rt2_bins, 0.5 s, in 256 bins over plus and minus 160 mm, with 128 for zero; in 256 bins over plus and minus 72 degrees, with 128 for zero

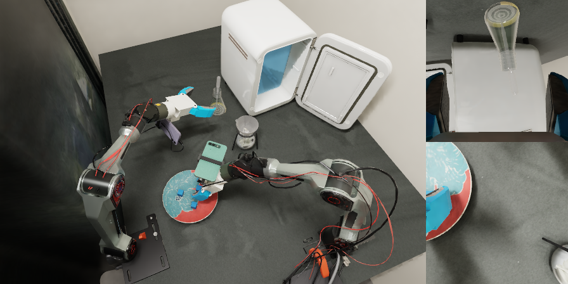R 209 104 37, 13 47 -87, 95 -31 -2, 53. L 526 77 184, 61 -61 -50, 75 65 12, 119. Camera -173 50 962, 54 -1 -84, -4 -100 -2

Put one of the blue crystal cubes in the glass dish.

0 128 128 128 128 128 128 199 128 128 128 128 128 128 61
